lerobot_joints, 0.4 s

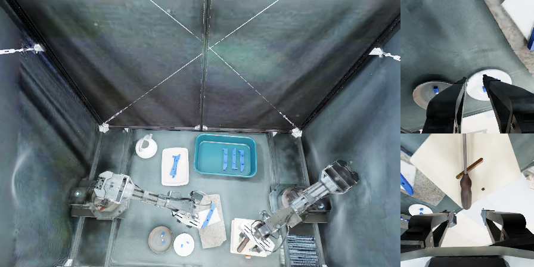R joints 33 -18 33 6 54 163, -204 -198 173, -28 24 -93, -66 -75 0, 46. L joints -9 20 6 -11 67 -72, -115 67 73, -16 8 -98, -41 -91 0, 19. Camera -219 19 1258, 45 -1 -89, 2 -100 2
{"right_j1.pos": 33.0, "right_j2.pos": -18.4, "right_j3.pos": 33.4, "right_j4.pos": 6.3, "right_j5.pos": 53.5, "right_j6.pos": 162.6, "right_grip.pos": 76, "left_j1.pos": -9.4, "left_j2.pos": 20.1, "left_j3.pos": 5.7, "left_j4.pos": -10.9, "left_j5.pos": 66.6, "left_j6.pos": -72.1, "left_grip.pos": 31}

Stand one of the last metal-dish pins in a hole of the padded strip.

{"right_j1.pos": 33.0, "right_j2.pos": -18.4, "right_j3.pos": 33.4, "right_j4.pos": 6.3, "right_j5.pos": 53.5, "right_j6.pos": 162.6, "right_grip.pos": 76, "left_j1.pos": -11.7, "left_j2.pos": 13.2, "left_j3.pos": 20.2, "left_j4.pos": -17.8, "left_j5.pos": 60.6, "left_j6.pos": -70.0, "left_grip.pos": 30}
